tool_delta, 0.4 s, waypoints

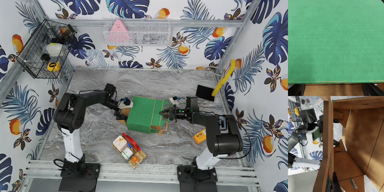R 92 787 411, -95 25 17, 25 97 -5, 3. L -96 849 452, 81 57 -14, -18 1 -98, 91. Camera 903, -1 83 56, 100 1 0

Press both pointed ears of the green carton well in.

R500500500500500500497 L493502513497498498501
